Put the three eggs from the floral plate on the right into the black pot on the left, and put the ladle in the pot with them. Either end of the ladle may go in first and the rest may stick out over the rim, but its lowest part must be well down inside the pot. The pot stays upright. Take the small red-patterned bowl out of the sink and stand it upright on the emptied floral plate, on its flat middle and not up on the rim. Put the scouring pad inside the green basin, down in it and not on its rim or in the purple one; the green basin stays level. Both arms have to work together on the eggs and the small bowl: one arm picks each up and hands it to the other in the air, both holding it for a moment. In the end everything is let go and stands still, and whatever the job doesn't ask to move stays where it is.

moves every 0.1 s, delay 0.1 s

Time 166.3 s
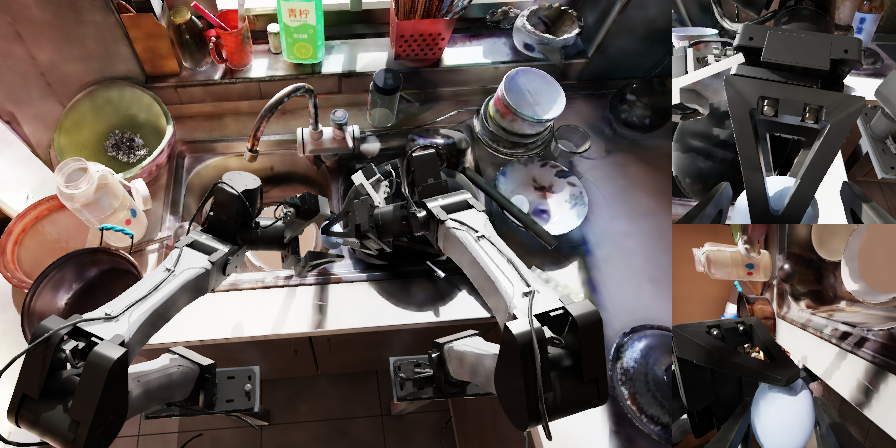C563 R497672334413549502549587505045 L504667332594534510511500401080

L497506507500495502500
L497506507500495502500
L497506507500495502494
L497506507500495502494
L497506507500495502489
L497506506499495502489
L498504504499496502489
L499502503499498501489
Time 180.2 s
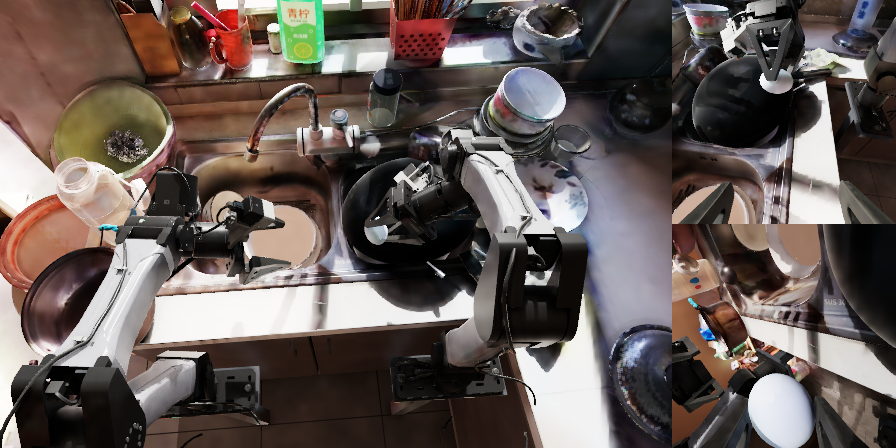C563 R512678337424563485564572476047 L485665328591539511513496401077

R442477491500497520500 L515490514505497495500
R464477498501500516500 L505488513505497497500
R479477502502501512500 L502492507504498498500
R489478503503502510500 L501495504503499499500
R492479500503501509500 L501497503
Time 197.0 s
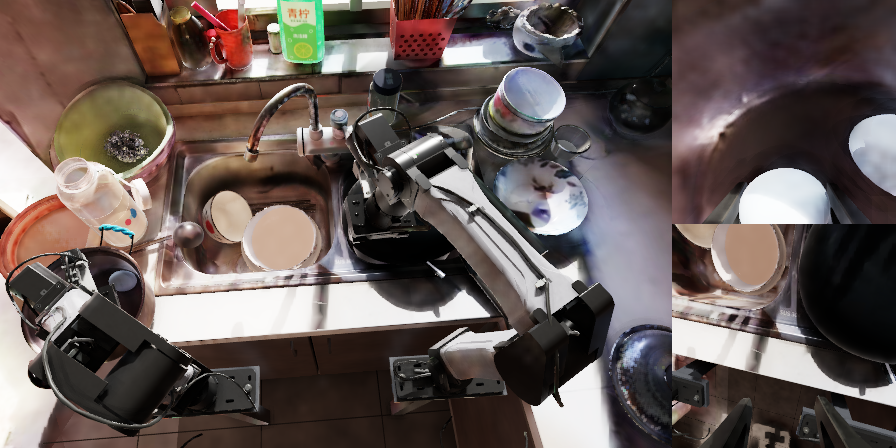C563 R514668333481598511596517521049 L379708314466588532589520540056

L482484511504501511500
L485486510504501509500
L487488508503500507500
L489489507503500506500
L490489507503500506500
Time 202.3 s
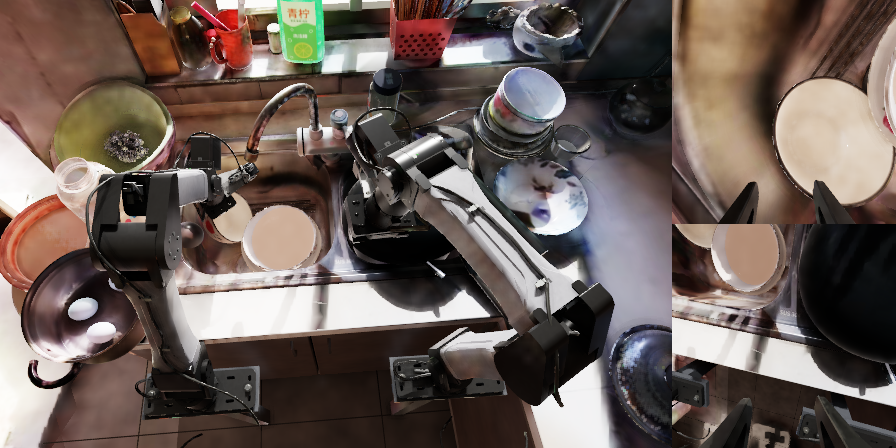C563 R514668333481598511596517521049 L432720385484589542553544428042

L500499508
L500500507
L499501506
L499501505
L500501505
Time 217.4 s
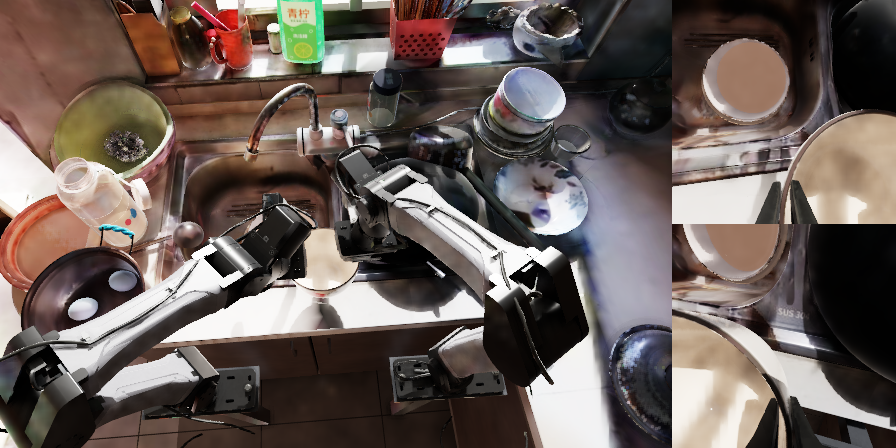C563 R510691332483599501596516522008 L480686333519585549598480497019

R499500498498502500494 L500499500500501500523
R496498504500506502494 L499505499
R494497507502507503494 L498507499498501503500
R493497508502507503494 L498507499498501503500
R493497508502507503494 L498484494500501500507
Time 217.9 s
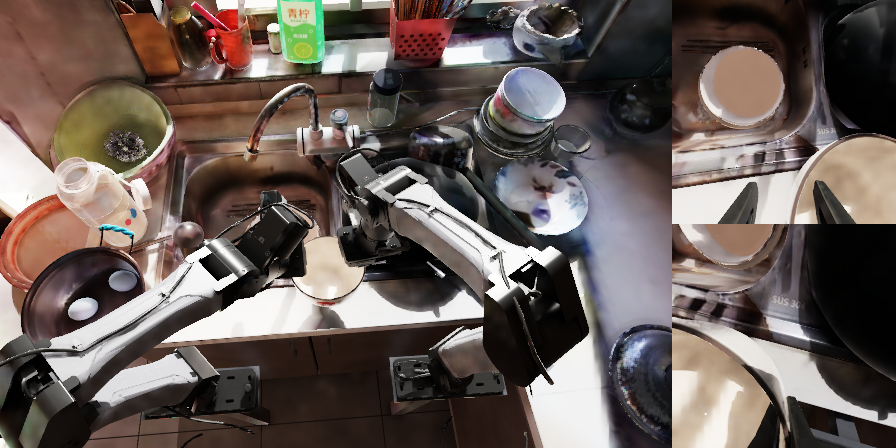C563 R512692329486599498596515526008 L480684334521584551597478496042

R493497508502507503494 L497461489503501497507
R493497508502507503494 L487455482499509501515
R493497508502507503494 L476460477493517506512
R506491505503511503494 L460500481483523520514
R519486503505515504494 L449534485476527531508
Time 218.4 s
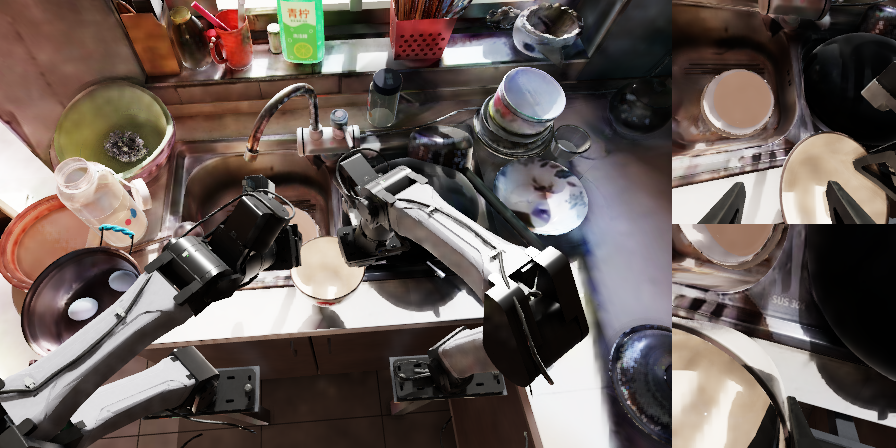C563 R512692329485599498596515525008 L475666333526579555596476489065

R541476497508520505494 L452544487474532532511
R556470491509524505494 L459536488474538528507
R565468488508525504494 L464524492476540522511
R566471487506523504494 L466515495478541518507
R565476489504520503494 L467518496477541517512
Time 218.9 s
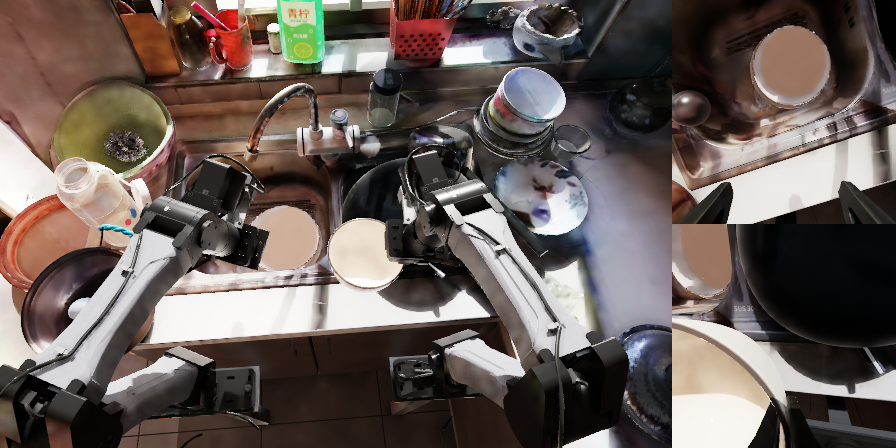C563 R537680329483597517598518495008 L455678336506596529593505463082

R563478492504517503494 L466521495476541517508
R562476499505514503494 L465524496476540517505
R562472508508512502494 L463524499477539517500
R563473518508510500494 L461526503478539518500
R564478524507509500494 L459528506478538519500
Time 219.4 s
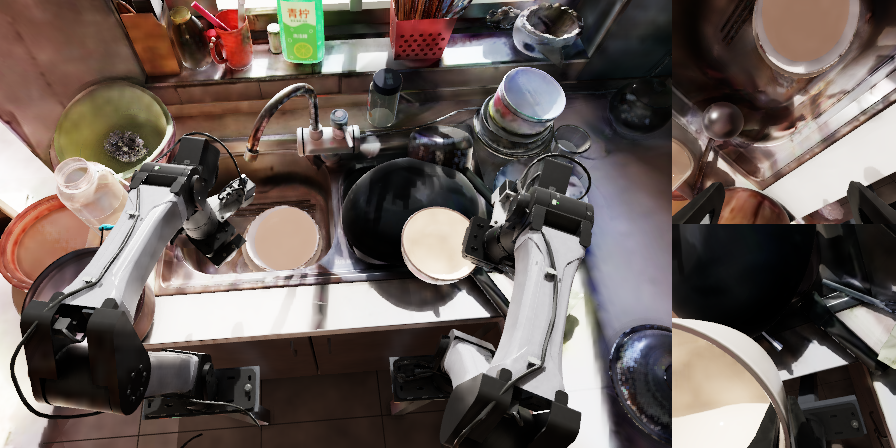C563 R568673327491597523592517465008 L442687340493599509568511428091

R566483529506510498494 L459530510479537520500
R569485534507511496494 L459531517481537519500
R572485537507512495494 L467522530482531515500
R578486540507514493494 L474514541483524511500
R582486540507515491494 L486503544486516506500
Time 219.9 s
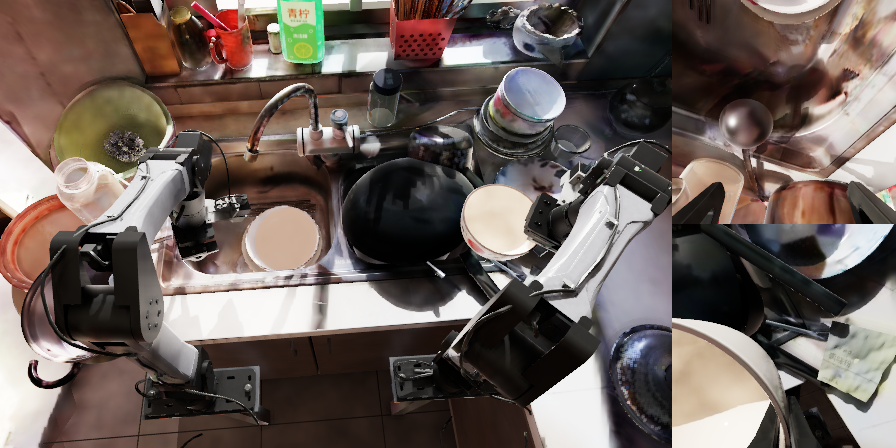C563 R594670336496597524586515452008 L429698350473596497535507407091

R584488539506517490494 L493499535486509502500
R577496538505518491494 L496502510485505501500
R571504538504519493494 L497507488483503500500
R555519539504520496494 L497512473481502500500
R544529541504520499494 L497512473482502500500
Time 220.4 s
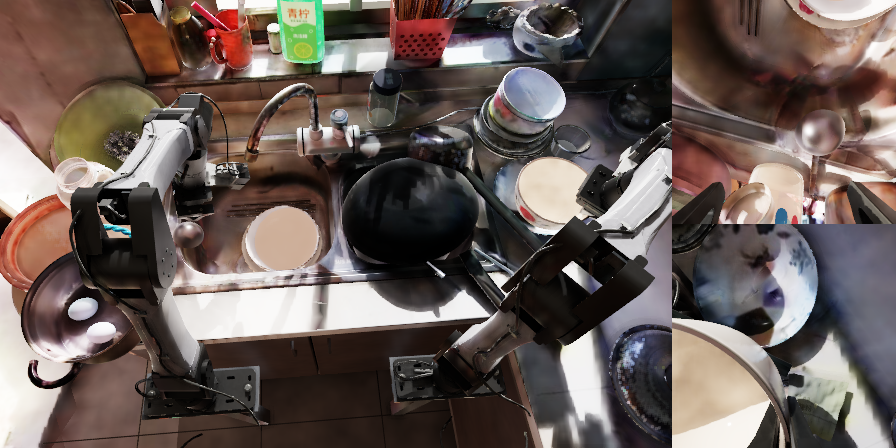C563 R618673348505597524579511439008 L427695365471596501528510405091

R532537541504520501494 L497512476484502500500
R525540544505519502494 L497512478484501500500
R519537545506517501494 L497512478485501500500
R516536543506516501494 L497512478485501500500
R514524532506513500494 L497512479485501500500
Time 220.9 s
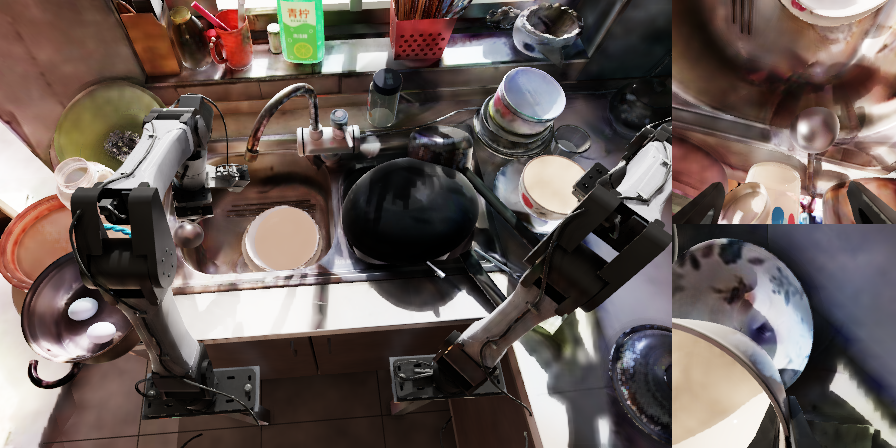C563 R624689359504597522567514427008 L427695364471596500528508404091

R512514522505510500494 L497512479485501500500
R509506516505507499494 L497512479485501500500
R508503514504506499494 L497512479485501500500
R507503513504505499494 L497512479485501500500
R507504513504505499494 L498510480487501500500
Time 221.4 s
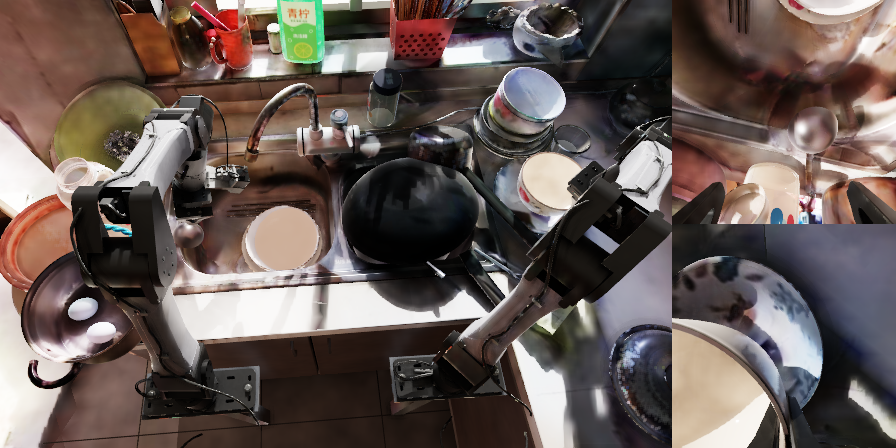C563 R625691361504597523564515424008 L427697363471596496528504404091

R507504513504505499494 L499504484490501500500
R507504513504505499494 L500500488493500500500
R507504513504505499494 L500499490494500500500
R507504513504505499494 L500500490495500500500
R507504513504505499494 L500500490495500500500
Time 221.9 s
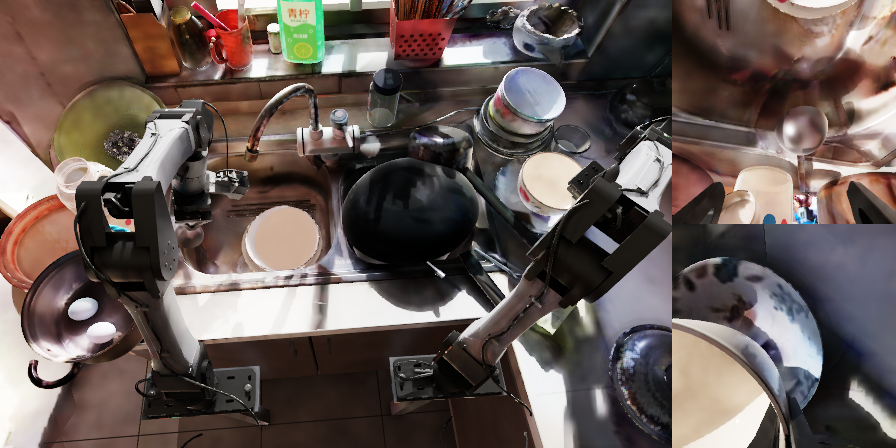C563 R625691361504597523564515424008 L427698361471595492527500404091

R507504513503505499494 L500501490495500500500
R507504512503505499494 L500500490495500500500
R506504511503504499494 L500501490495500500500
R505502511503503499494 L500501490495500500500
R505502510503503499494 L500500490495500500500
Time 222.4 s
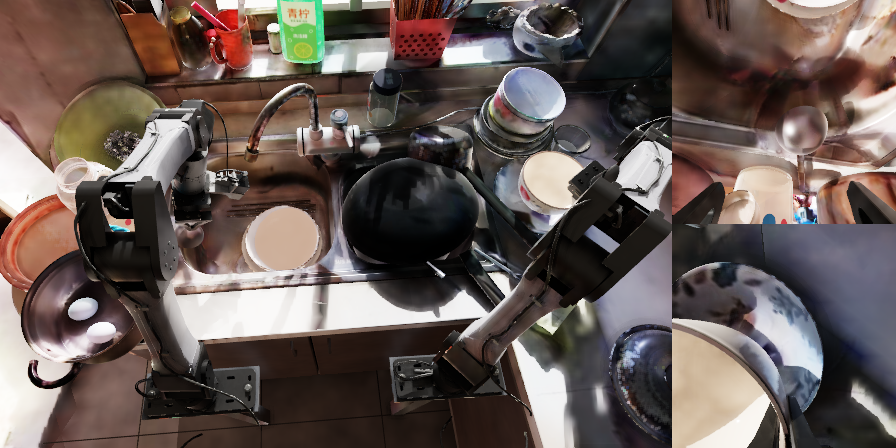C563 R626692361505597523562515423008 L427698361471595492527500404091

R504502510503502499494 L500500490495500500500
R504502510503502499494 L500500490495500500500
R504502510503502499494 L500501490495500500500
R504502510502502499494 L501501490495500500500
R504502510502502499494 L500501492496500500500
R503502509502502499494 L500501493497500500500
R503502508502502499494 L501501493497500500500
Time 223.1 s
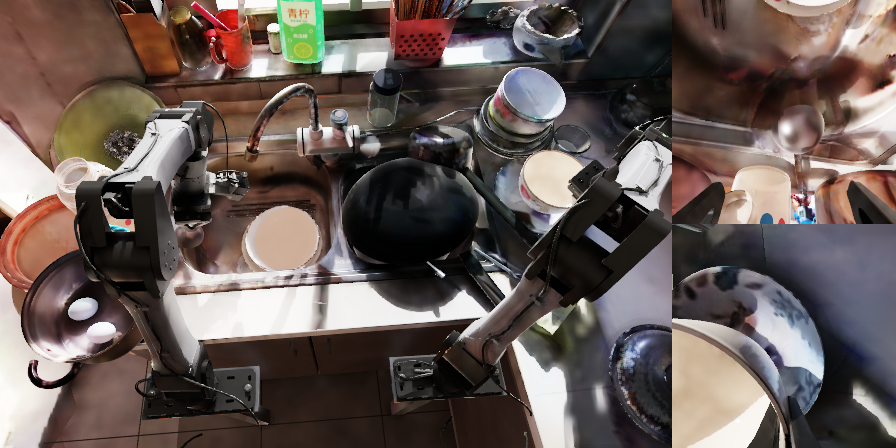C563 R626692362505597524562516423008 L427698360471595490527499404091

R504501508502502499494 L500501493497500500500
R503501507 L500501494497500500500
R503501506 L500501493497500500500
R503502506 L501501494497500500500
R503501507 L501501493497500500500
R503501507 L500501493497500500500
R503501506 L500501493497500500500
R503501506 L500501493497500500500
R503501507 L501501493497500500500
R503501507 L501501494497500500500
R503501507 L500501494497500500500
R503501506 L500501494
R503502506 L501501494
R503501506 L501501495
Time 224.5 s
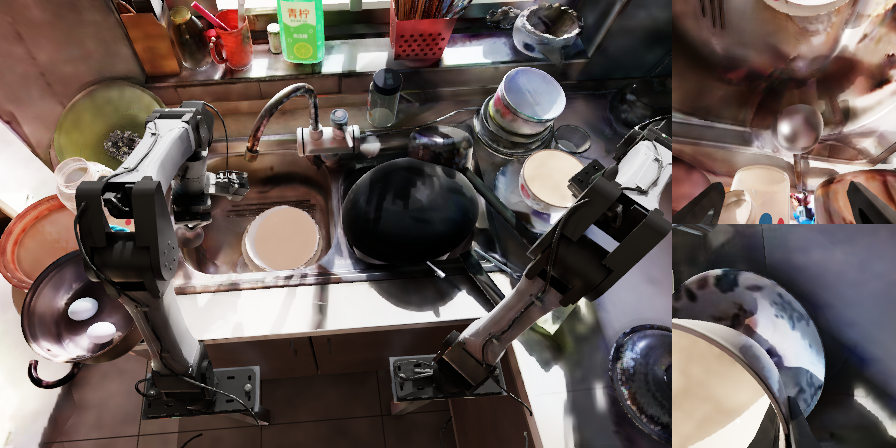C563 R626692363506597524561516423008 L427697360471595490527498404091

R502501506 L500501495
R502501506 L500501495
R502501505 L500501495
R502501505 L501501495
R502501505 L500501495
R502501505 L501501496
R502501505 L501501496
R502500504 L500501496
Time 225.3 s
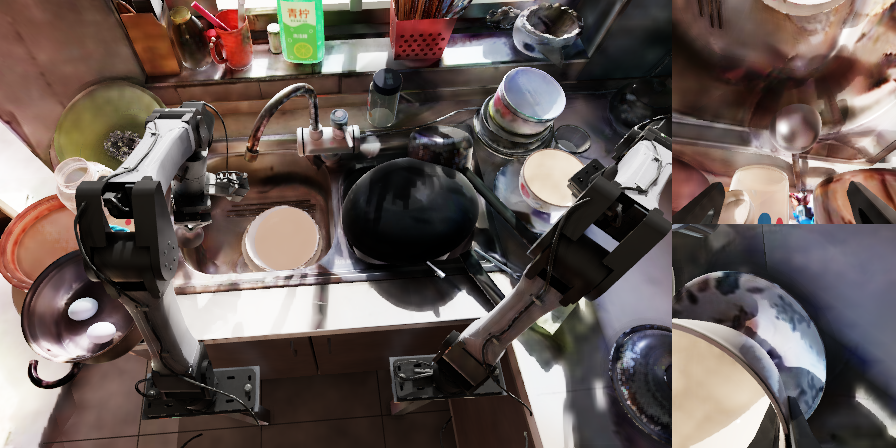C563 R626692363506597525561516422008 L427697360471595489527497404091

R502500503 L501501496
R502498502 L501501496
R502498502 L501501496
R501498501 L500501496
R502508503499504499494 L501513495500500497500
R504517504497507498494 L501525493503499494500
R504522504496507498494 L497538491501499494500
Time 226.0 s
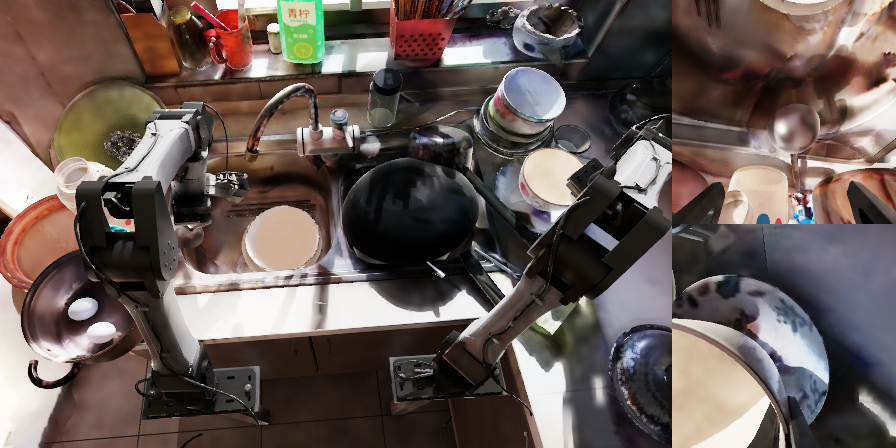C563 R627694365507597525559516421008 L426701357471595486527495404091

R503524500495507499494 L495541496503499495500
R502521497496505499494 L496534506506500495500
R503517496498503498494 L498533509506500495500
R503511497499502498494 L494530508505501498500
R503506498 L490527507505501502500
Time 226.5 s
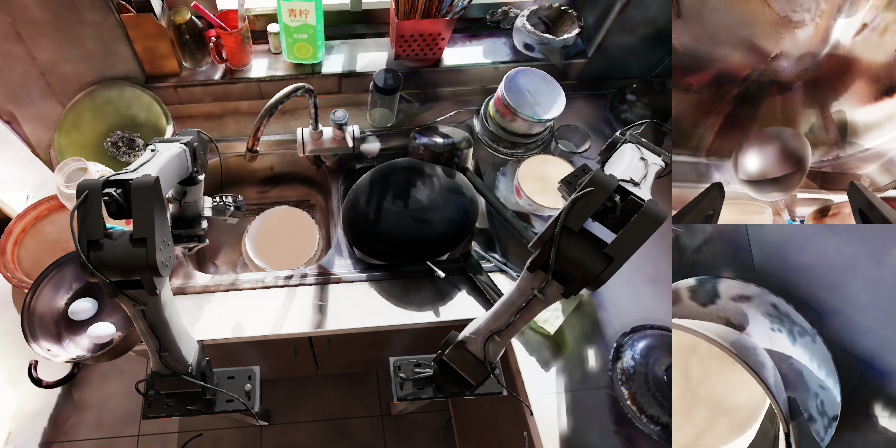C563 R626701365508597521555513418008 L422713353472595485529493404091

R503503498 L493519507504501502500
R501503497 L497512507504501501500
R500503496 L499503508503501500500
R500503496 L499497506
R500502496 L500497505
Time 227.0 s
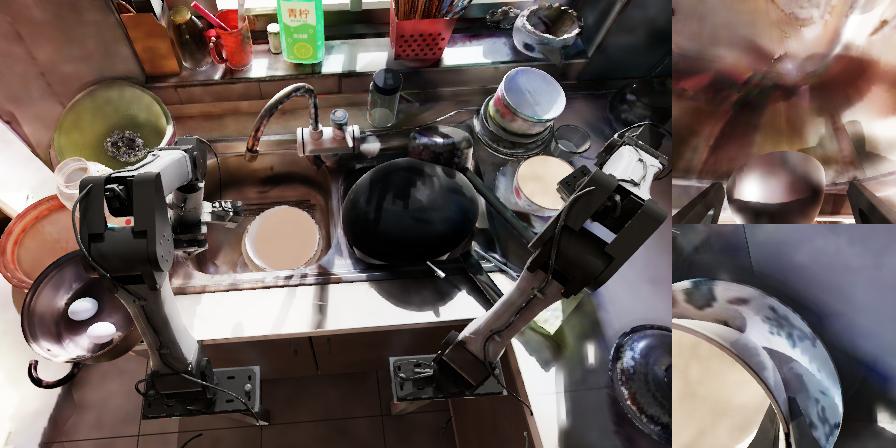C563 R627702366509597522555514418008 L421716354471595486528494404091

R500501496 L500497505
R500501496 L500497505
R500501496 L499498505
R500501496 L500498505
R500501496 L500498505
R500501496 L500497505
R500501496 L500498505
R500501496 L500498505
R500501497 L500498505
R500501497 L500498505
R500501497 L500498505
R500501497 L500498505
R500501497 L500498505
R500501497 L500498504
R500501497 L500499503
R500501497 L500499503
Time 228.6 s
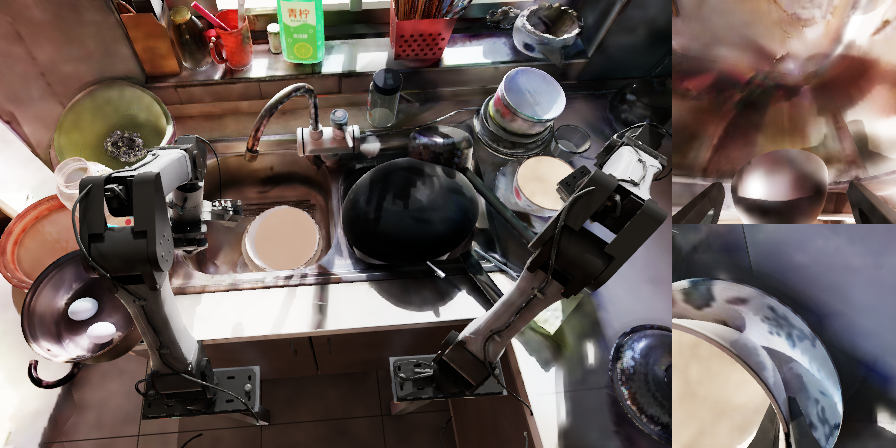C563 R627702365509597522555513417008 L421716354471595486528495404091

R500501497 L500499502
R500501497 L500499503
R500501498 L500499502
R500501497 L500499502
R500501497 L500499502
R500501498 L500499502
R500501498 L500499502
R500501498 L500499502
R500501498498500500532 L500499502501500500460
R500501497498500500532 L500499502501500500460
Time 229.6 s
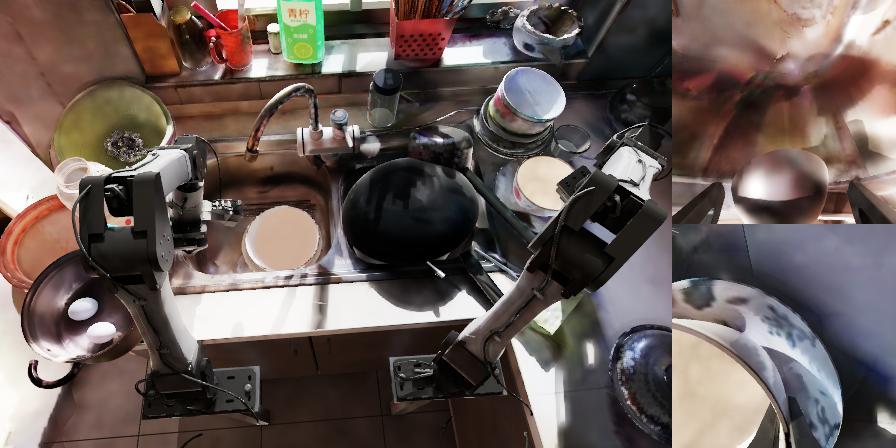C563 R627702365509597522555513417016 L421716354471595487528495404071

R499501497498500501522 L500499502501500500460
R499501498 L500499502501500500460
R498501498 L500499502501500500460
R498501498 L500499502501500500460
R498500498 L500499502501500500460
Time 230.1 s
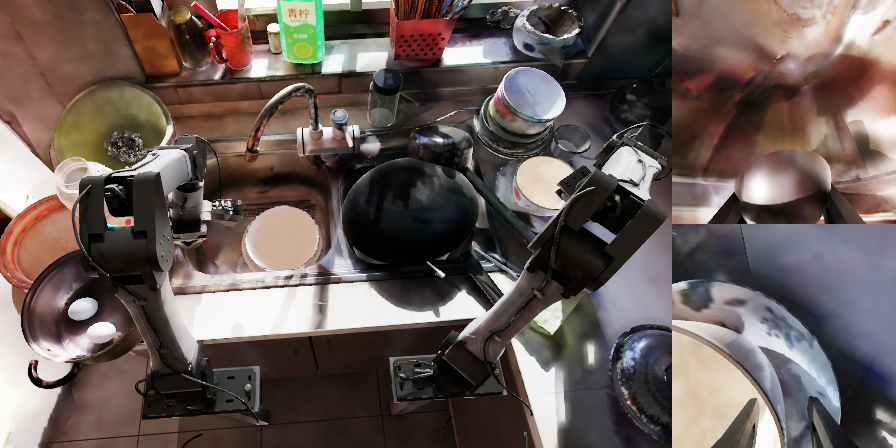C563 R627702365510597522555513417038 L421716354471595487528495404051

R497479490 L513487501502502495490
R496457482497499501500 L526476500504505489490
R492443476497499500500 L531469489502509486490
R489432475 L532466476499512484490
R475449469500498495490 L534464466497517483490
R463473463499499494490 L535465458494520482490
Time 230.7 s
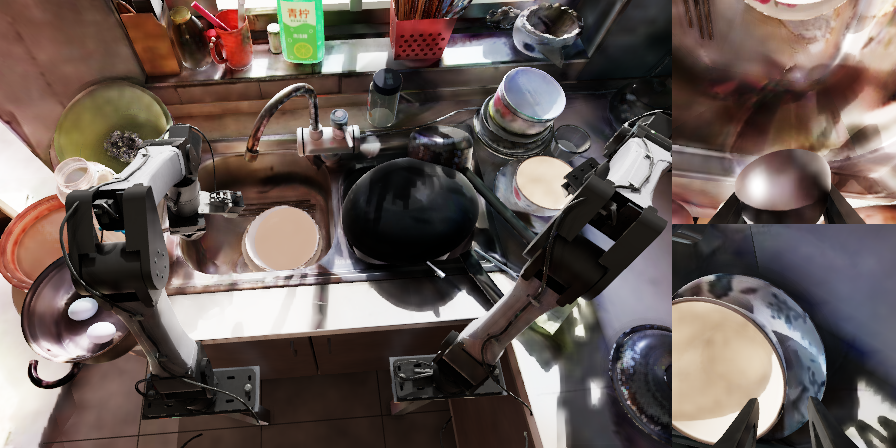C563 R624687361513597523555512418034 L426704355480598497520501402051

R448491453497499493483 L538461460494522482490
R444495454497499490488 L540456466497523482490
R442495461499498487486 L547458467496521482490
R443495465501499485491 L551459469496518482490
R454497473501501487488 L560463470495512483490
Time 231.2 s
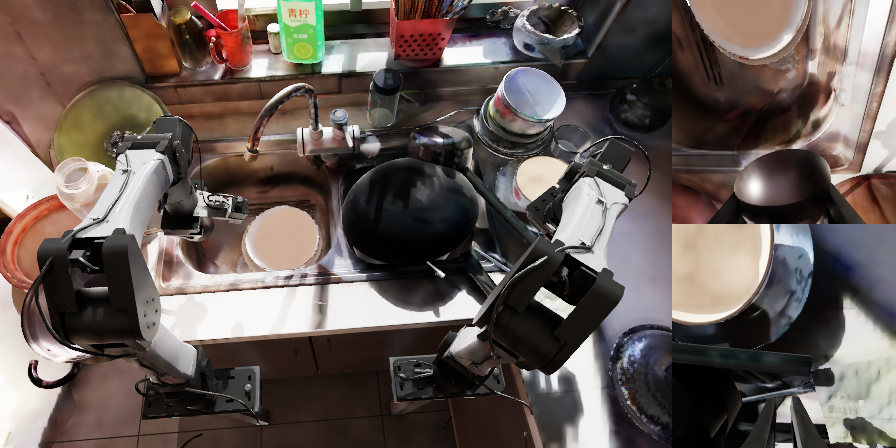C563 R598687340521596519560503420008 L438688346497600503496502400051

R465499478501503490493 L566468469493506483490
R485498488500505493500 L571477471490500486490
R497498492500505496500 L571484472488495489490
R504497496499504497500 L564488473490492504490
R504497496499503498500 L557493474493490517490
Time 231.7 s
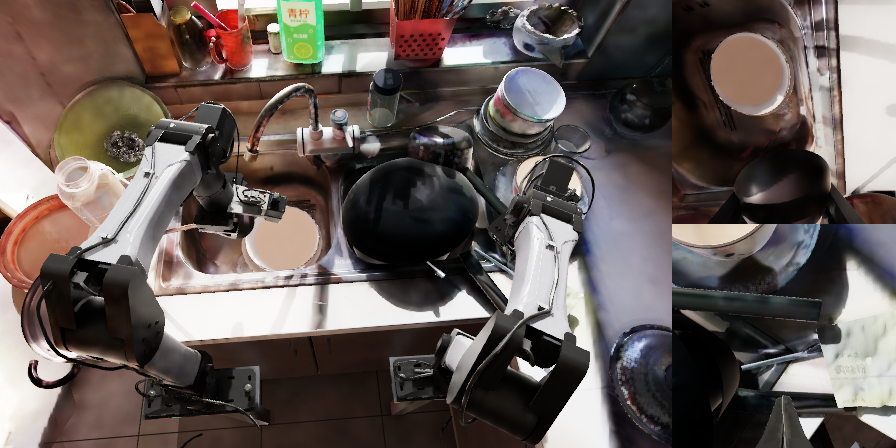C563 R589687335529593520559499419000 L463677342508600500487501401051

R503497497 L526496466494488526490
R502497498 L492498459495484530490
R502498498 L457496463496482516490
R501498498 L439494472497482501490
R501498498 L430493474499484492490
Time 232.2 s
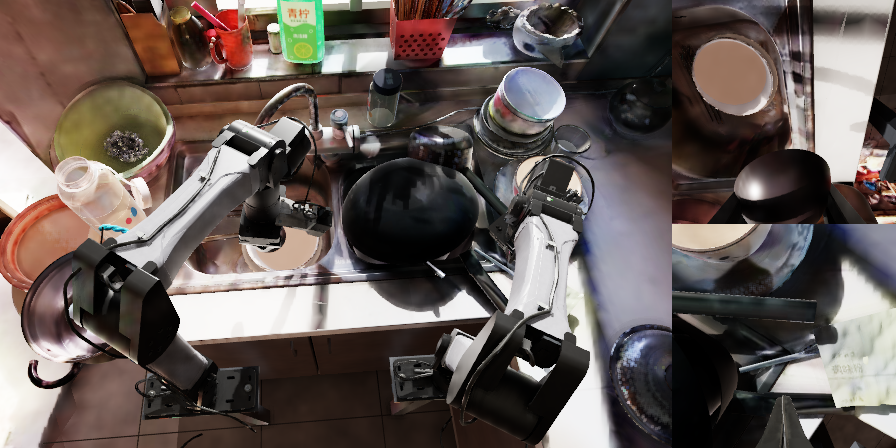C563 R589687335530593520558499419000 L466676333490599497500497400051

R501497498 L433493477501488489490
R501498498 L447501479501494488490
R501498498 L456507483501497487490
R501498498 L461511489503498486490
R501497498 L462511495506498485490
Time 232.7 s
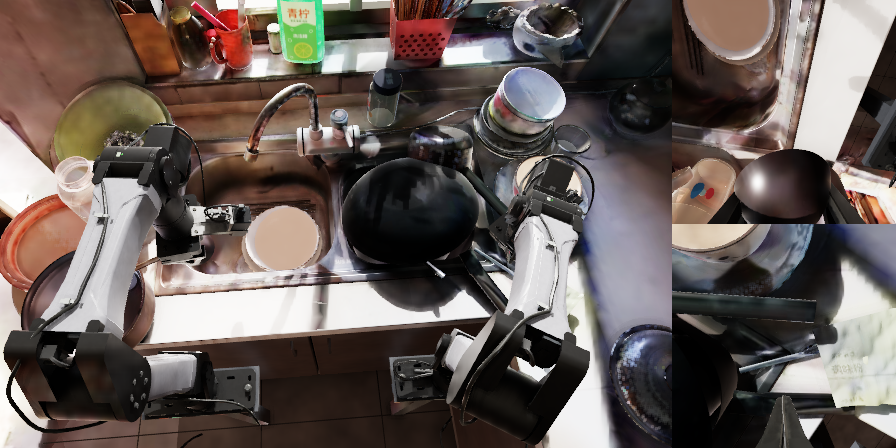C563 R589687335530593520558499419000 L437674327500600501523501403051

R501497498 L466513498507499485490
R501497498 L470515501506500484490
R501497499 L487512503505504488490
R501497499 L501510504503506490490
R501498499 L508505499500506494490
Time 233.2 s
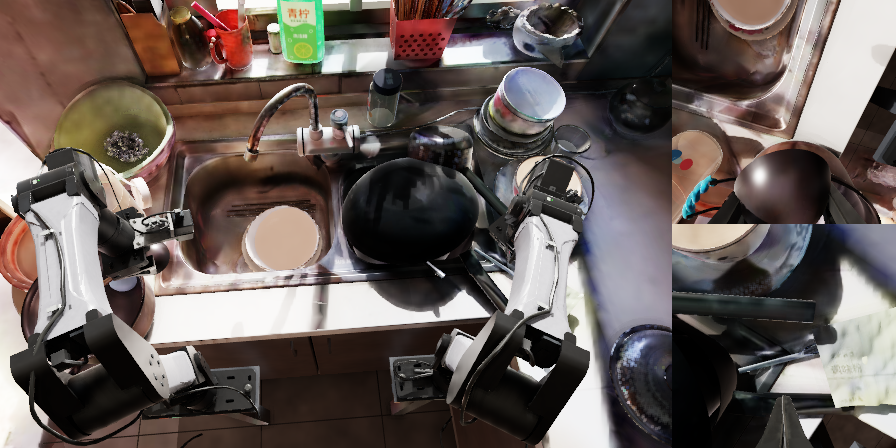C563 R590687335530593520558498419000 L421676325509599507531504405051

R501498499 L507502493496504497490
R501497499 L508502493496503498490
R501498499 L508502493496502497490
R501497499 L507502493496501497490
R501497499 L507502493496501497490
R501497499 L507502493496501497490
R501497499 L507502493496501497490
R501497499 L507502493496501497490
R501498499 L507502493496501497490
R500498499 L507502493496501497490
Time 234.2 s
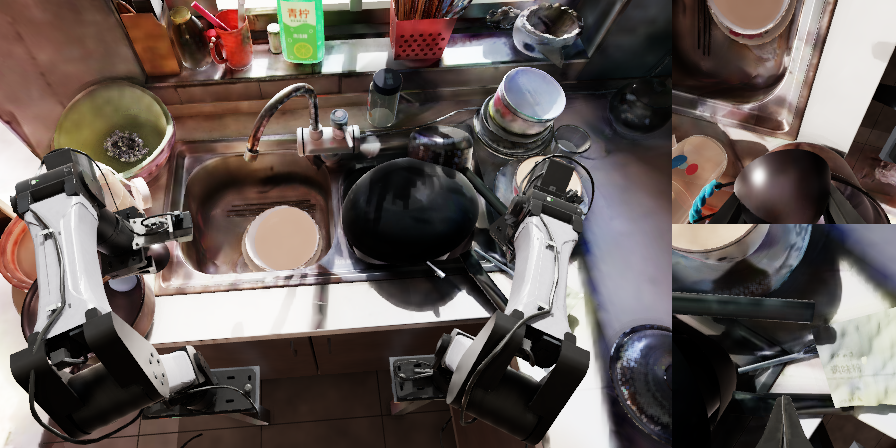C563 R590687335531593519558498418000 L422676325510599507528504404051

R500498499 L506502494496501498490
R500498499 L506502495497501498490
R500498499 L505502495497501498490
R500498499 L505502495497501498490
R500498499 L505502495497501498490
R500498499 L505502495497501498490
R500498499 L505502495497501498490
R500498499 L505502496497501498490
R500498500 L504502497
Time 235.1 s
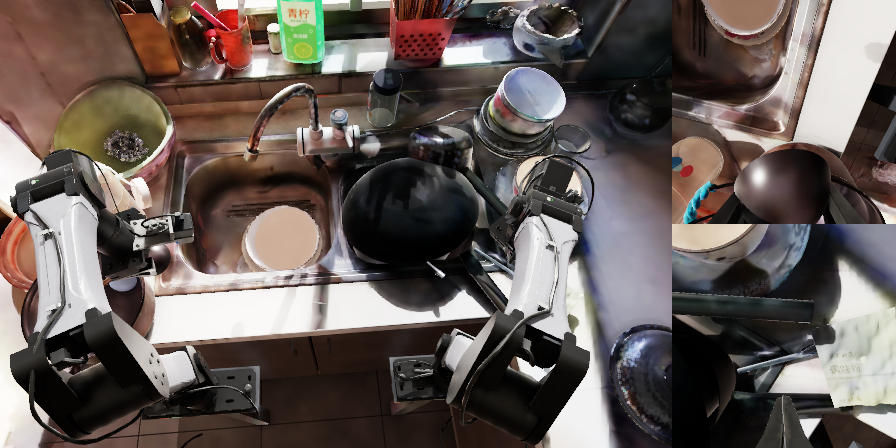C563 R590687335531593519558498418000 L422676324511599505528502404051

R500498500 L504502498
R500497501 L503501499
R501497501 L503501500
R501497501 L503501500
R501497502 L503501500
R501497502 L503501500
R501497502 L503501500
R501497502 L502501500
R501497502
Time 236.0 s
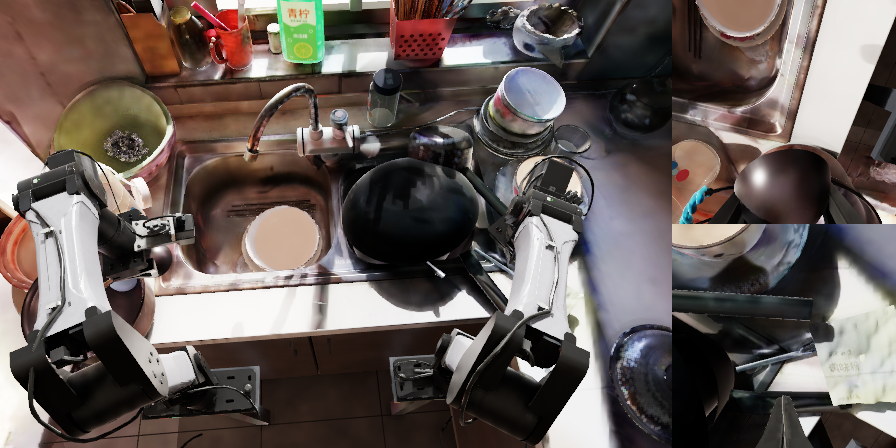C563 R590687334530593519558497418000 L423676323511599504527501404051

R501498501
hold
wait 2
L497509501503499496490
L493517503506499493490
L488522502506499493490
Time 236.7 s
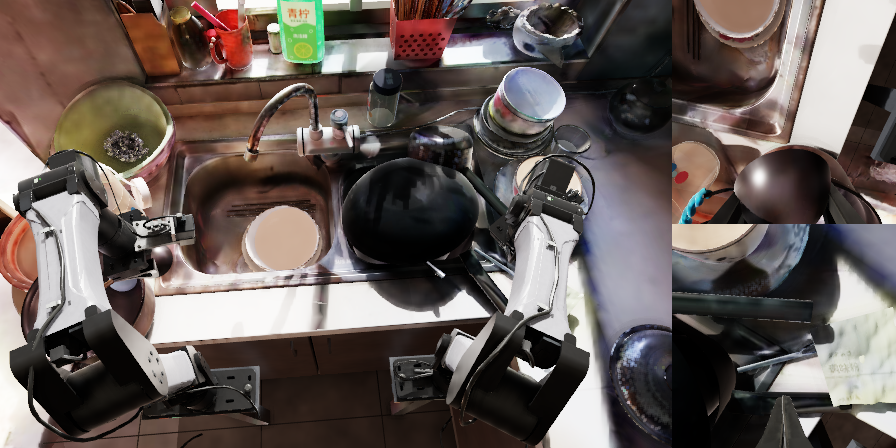C563 R590687334531593519558498418000 L423678322514599503527499404051

L482521504507500495490
L483517507508501498490
L486515507508502499490
L489514507507502499490
L490514508507501500490
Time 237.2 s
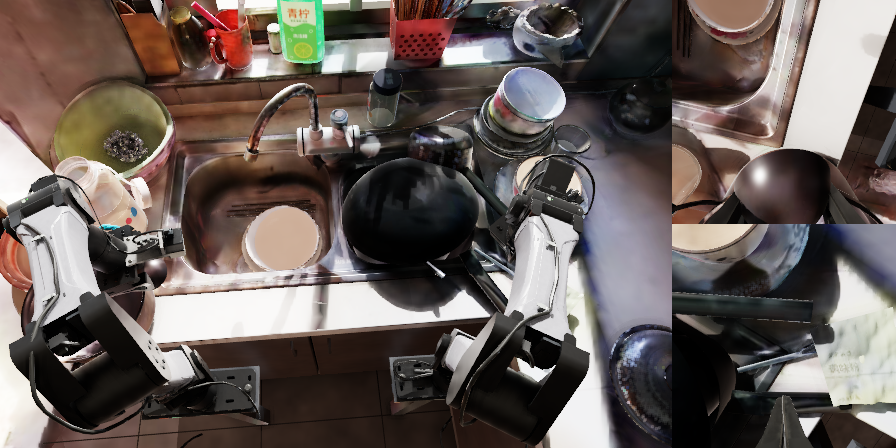C563 R590687334531593519558498418000 L418684320519598505527500404051

L492511508506500500490
L494507508506500500490
L492501504503500502490
L490498499499500504490
L491498498499499504490
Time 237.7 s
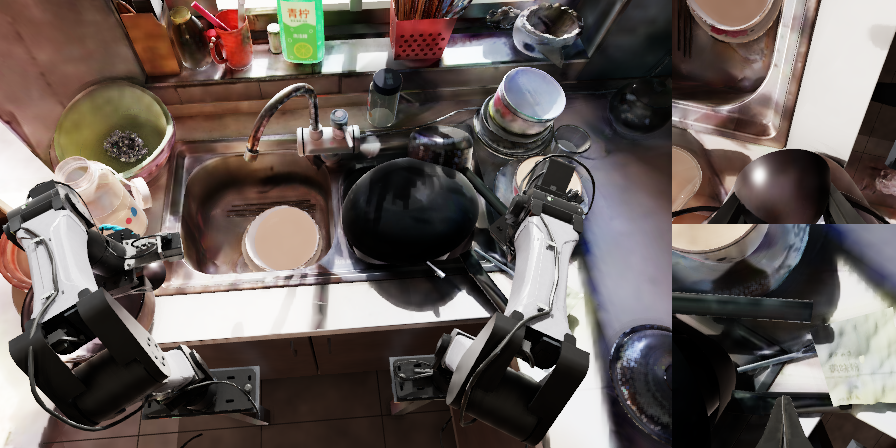C563 R590687334531593519558498418000 L417686320518598506526501403051

L491498499499499503490
L492497499500499503490
L492497500
L493497500
L493497500
L493497500
L493497500
L493497500
L494497500
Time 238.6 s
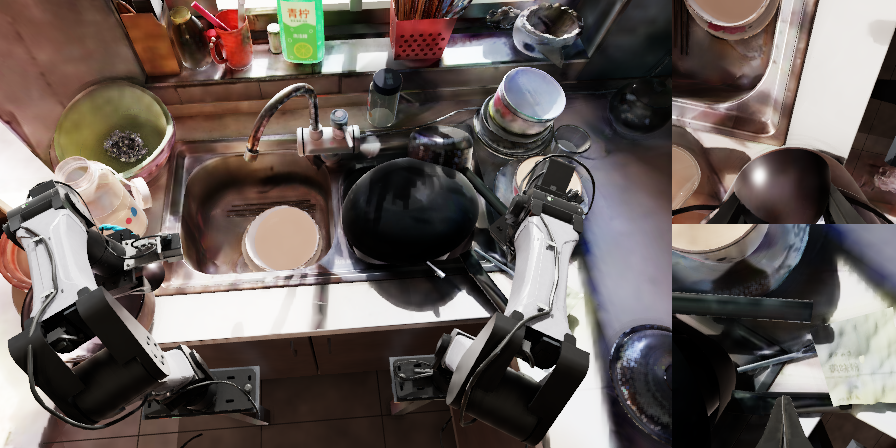C563 R590687334531593519558498418000 L417686320517598505526501403051

L495498500
L497499499
L498499499
hold
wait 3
L499499500500500500529
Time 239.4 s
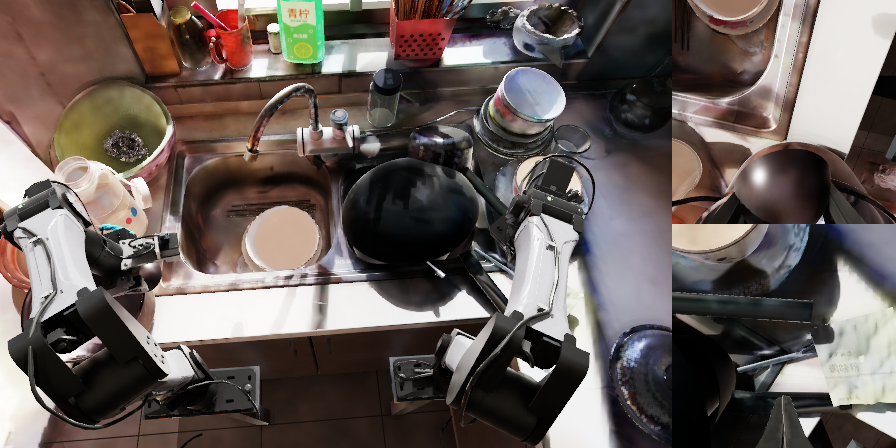C563 R590687334531593519558498418000 L415686320516599505527501404051

L499499500500500500529
L500499500500500500524
hold
hold
L501501499
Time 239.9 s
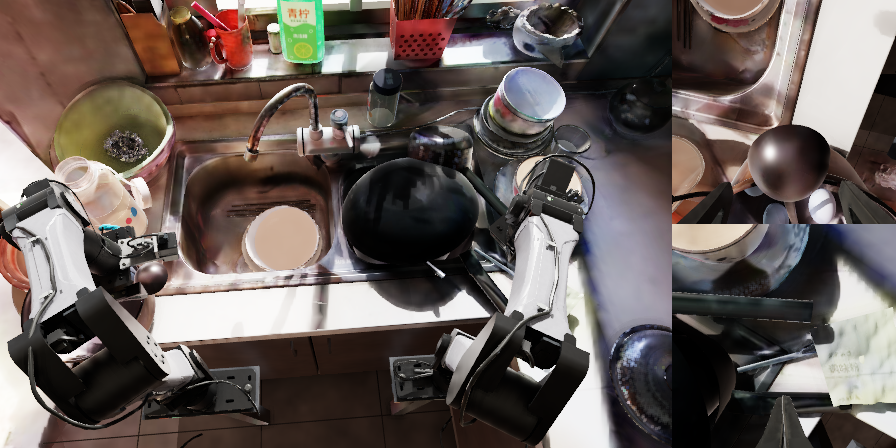C563 R590687334531593519558498418000 L415686320515599506527502404079

L499488497
L497476494
L506461500503499498500
L518454505506499495500
L530461515506500497500
L538469525507501500500
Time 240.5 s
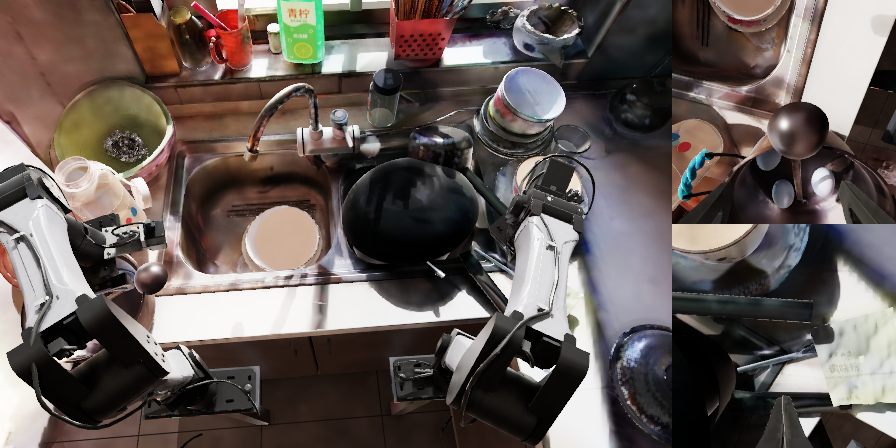C563 R590687334531593519558498418000 L414672322512599511527507404079

L542477529507500500500
L537480528508497499500
L522485518506494499500
L512490511505494499500
L505495506504495499500
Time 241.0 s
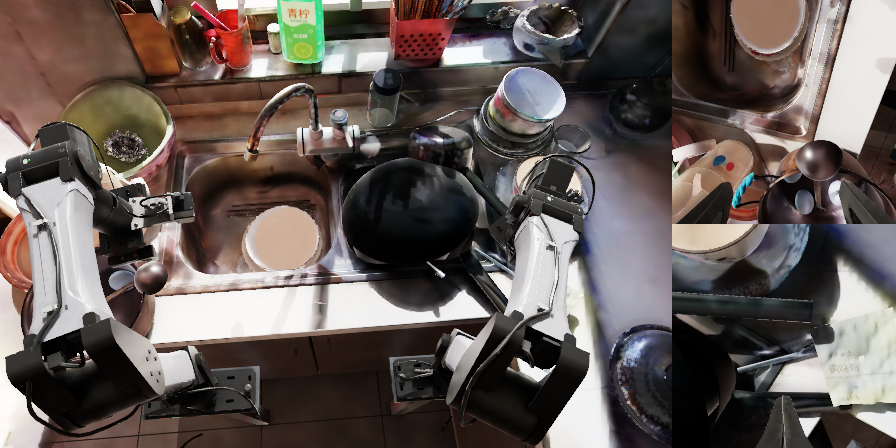C563 R590687334531593519558498418000 L425666331512598515524512404079

L504496505504497499500
L504496505504498499500
L504496505504499500500
L504496505504499500500
L504496505504499500500
